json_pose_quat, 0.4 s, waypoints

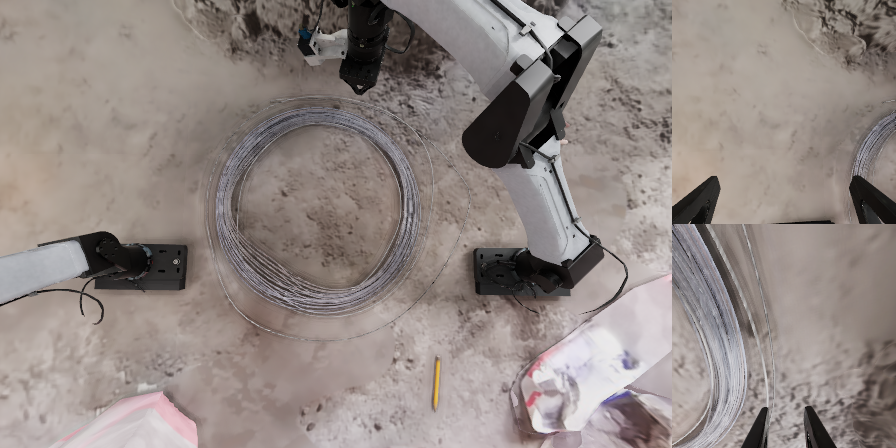R 365 -63 65, -2 -1 -100, 97 -26 -1, 27. L 272 437 318, 48 -2 -88, -4 -100 0, 95. Camera 40 -25 559, 8 2 -100, 1 -100 -2
{"right": {"position": [0.365, -0.063, 0.065], "rotation": [0.000, -0.793, -0.610, 0.011], "gripper": 0.027}, "left": {"position": [0.272, 0.437, 0.318], "rotation": [0.007, 0.969, -0.020, 0.246], "gripper": 0.095}}

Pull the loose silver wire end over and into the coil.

{"right": {"position": [0.362, -0.062, 0.058], "rotation": [0.000, -0.789, -0.615, 0.009], "gripper": 0.026}}
